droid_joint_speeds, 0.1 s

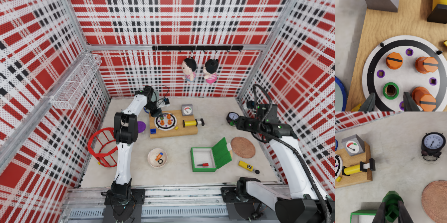R joints -5 59 64 -50 -12 9, 294 -295 250, 70 15 -70, -5 -97 -25, 17. L joints -12 131 119 -61 30 61, 482 117 106, 13 -55 -83, -97 -23 0, 37. Camera -140 91 837, 66 -2 -75, -2 -100 1

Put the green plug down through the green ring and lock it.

[0.14, 0.21, -0.06, 0.53, -0.36, 0.63, 0.96, -0.10, -0.38, -0.31, 0.35, -0.04, -0.62, 0.61]
